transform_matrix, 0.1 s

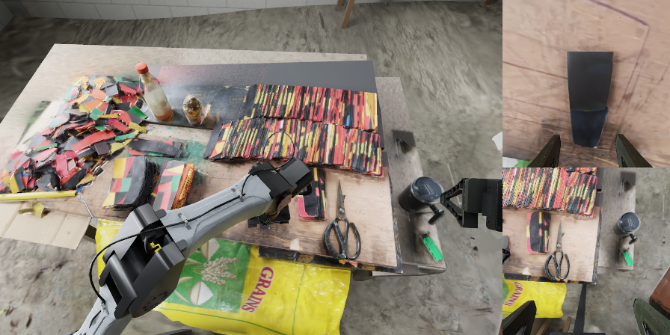R 280 -350 314, 47 2 -88, 1 -100 -2, 92. L 332 -24 27, 11 1 -99, 17 -99 0, 53. Camera 100 0 700, 49 3 -87, 6 -100 0
right matrix: 0.881 0.009 0.473 0.280 -0.002 -1.000 0.022 -0.350 0.473 -0.020 -0.881 0.314; gripper: 0.092
left matrix: 0.979 0.168 0.111 0.332 0.168 -0.986 0.015 -0.024 0.112 0.004 -0.994 0.027; gripper: 0.053

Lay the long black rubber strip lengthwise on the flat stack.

right matrix: 0.880 0.009 0.474 0.280 -0.001 -1.000 0.021 -0.350 0.474 -0.019 -0.880 0.314
left matrix: 0.984 0.152 0.093 0.329 0.150 -0.988 0.028 -0.023 0.096 -0.013 -0.995 0.010; gripper: 0.054
